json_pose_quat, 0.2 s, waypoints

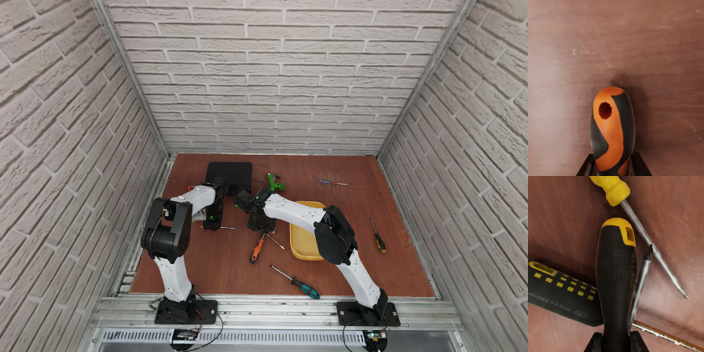R 288 51 45, 13 -5 -99, -22 -98 2, 21. L 313 258 21, -2 13 -99, 100 -3 -3, 21. Camera -123 53 891, 63 0 -77, 1 -100 1
{"right": {"position": [0.288, 0.051, 0.045], "rotation": [0.018, 0.992, -0.109, 0.066], "gripper": 0.021}, "left": {"position": [0.313, 0.258, 0.021], "rotation": [0.056, -0.715, -0.696, -0.038], "gripper": 0.021}}

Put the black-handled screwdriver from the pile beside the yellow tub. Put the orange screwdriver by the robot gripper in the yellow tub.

{"right": {"position": [0.288, 0.044, 0.098], "rotation": [0.012, 0.992, -0.106, 0.071], "gripper": 0.000}, "left": {"position": [0.316, 0.250, 0.075], "rotation": [0.050, -0.714, -0.697, -0.041], "gripper": 0.000}}
